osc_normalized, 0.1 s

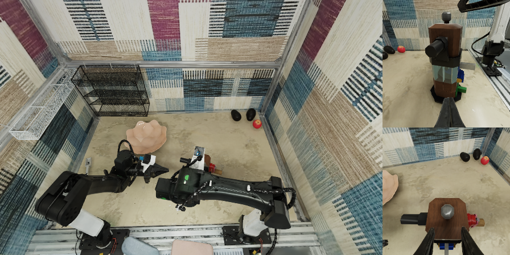R 200 -106 267, 84 -23 -50, -28 -96 -1, 34. L 238 41 155, -1 -100 -7, -100 1 -1, 0. Camera -132 -73 893, 64 -1 -77, -3 -100 -1

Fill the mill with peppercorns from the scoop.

[-0.039, 0.026, 0.008, 0.004, 0.036, 0.057, 0.69, 0.000, 0.000, 0.000, 0.000, 0.000, 0.000, 1.00]
